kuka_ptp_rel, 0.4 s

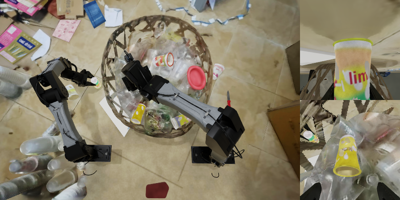R joints 51 116 94 -28 14 16, 369 83 329, 58 33 -75, 50 -86 0, 79. L joints 23 166 125 -71 40 -58, 435 381 80, 0 -70 -71, 100 -1 1, 43. Camera 82 2 964, 25 1 -97, 1 -100 -1

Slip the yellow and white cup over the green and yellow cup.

R: GRIP(78.2)
L: PTP_REL {A1 -0.02, A2 1.49, A3 0.80, A4 0.83, A5 -0.22, A6 -0.20}
L: GRIP(41.0)
